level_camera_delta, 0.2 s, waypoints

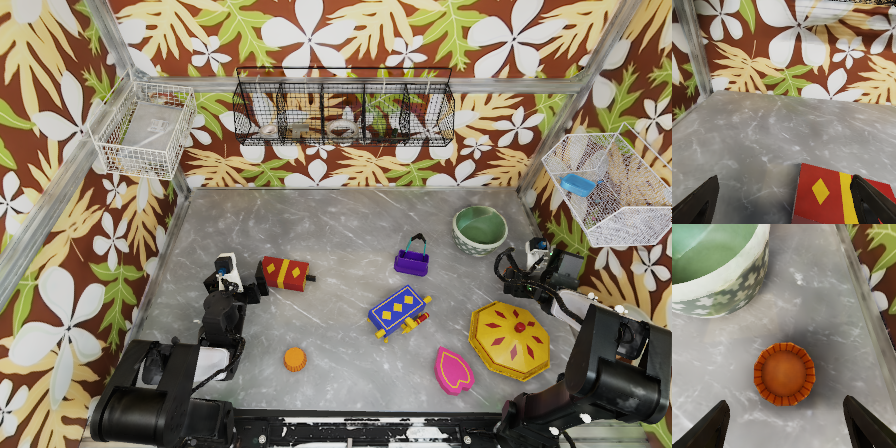R 489 825 476, 12 74 66, 99 -4 -13, 79. L -234 754 466, -4 14 99, 100 -6 5, 92. Camera 888, 0 78 63, 100 0 0

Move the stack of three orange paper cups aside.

R510503500494493506499
